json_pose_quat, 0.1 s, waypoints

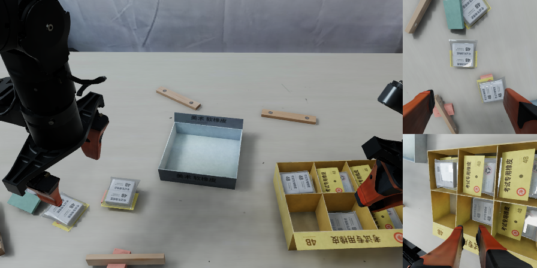R 263 -228 87, 0 50 -87, 3 -87 -50, 18. L 288 173 102, 1 6 -100, 94 -35 -1, 81. Camera -11 -12 476, 71 2 -71, 2 -100 -1
{"right": {"position": [0.263, -0.228, 0.087], "rotation": [0.259, -0.966, -0.016, -0.004], "gripper": 0.018}, "left": {"position": [0.288, 0.173, 0.102], "rotation": [0.019, -0.821, -0.570, -0.021], "gripper": 0.081}}

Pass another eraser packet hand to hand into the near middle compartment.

{"right": {"position": [0.263, -0.232, 0.093], "rotation": [0.252, -0.968, -0.015, -0.009]}, "left": {"position": [0.288, 0.180, 0.099], "rotation": [0.025, -0.822, -0.568, -0.024], "gripper": 0.082}}
